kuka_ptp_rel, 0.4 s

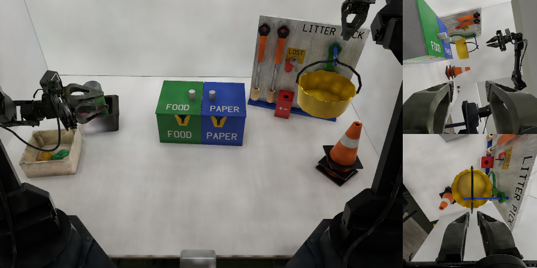R joints -9 23 -40 0 106 -80, 458 -356 343, -1 1 -100, 95 -31 -1, 14. L joints 29 27 32 -77 99 71, 350 250 219, 24 -97 0, -20 -5 98, 43. Camera -257 -6 697, 72 1 -70, 1 -100 0

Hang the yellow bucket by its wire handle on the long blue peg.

END
